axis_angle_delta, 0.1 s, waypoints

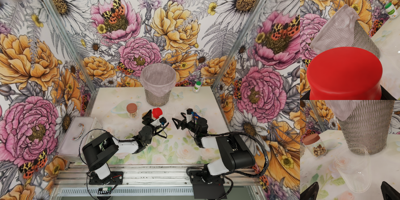R 353 -164 129, 75 63 -19, 58 -77 -25, 95. L 335 10 194, 97 -25 -3, -20 -67 -72, 70. Camera -109 30 909, 62 1 -78, -1 -100 -1

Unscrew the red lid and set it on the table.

right position: -0.5 -0.4 1.1; rotation: 0.36 0.91 -0.21 23.3; gripper: 9.5
left position: -0.2 -0.1 0.4; rotation: -0.78 -0.41 -0.47 1.3; gripper: 5.6
